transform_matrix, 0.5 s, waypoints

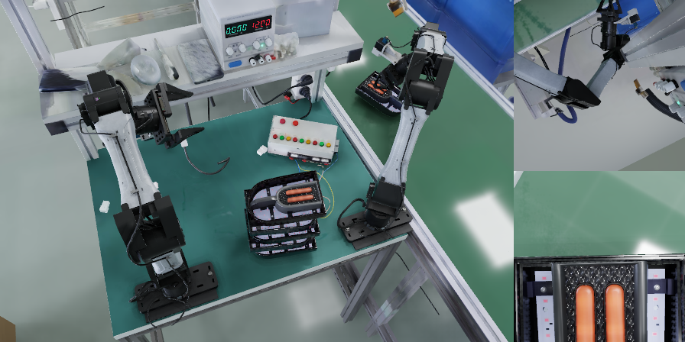R 425 -525 89, 48 26 -84, 46 -89 -2, 76. L 224 137 364, 17 -93 -31, 88 1 47, 79. Camera -425 224 1031, 55 -20 -81, -34 -94 0
right matrix: 0.749 0.459 0.477 0.425 0.378 -0.888 0.262 -0.525 0.544 -0.016 -0.839 0.089; gripper: 0.076
left matrix: 0.441 0.880 0.174 0.224 0.355 0.007 -0.935 0.137 -0.824 0.474 -0.309 0.364; gripper: 0.079

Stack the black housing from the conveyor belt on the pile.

right matrix: 0.730 0.475 0.492 0.430 0.397 -0.880 0.261 -0.524 0.557 0.005 -0.831 0.062
left matrix: 0.441 0.880 0.174 0.225 0.354 0.007 -0.935 0.137 -0.825 0.474 -0.309 0.364
